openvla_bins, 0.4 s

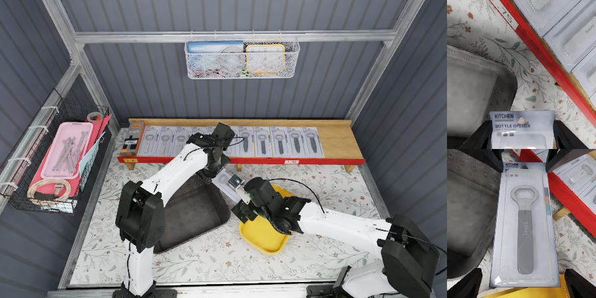R 68 162 847, -38 -5 92, 67 -70 24, 88. L -37 78 903, 0 32 95, 67 -70 24, 67. Camera 902, -1 -62 -78

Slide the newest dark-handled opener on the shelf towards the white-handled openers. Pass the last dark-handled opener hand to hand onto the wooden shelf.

124 127 135 128 127 128 243 128 128 128 128 128 128 148
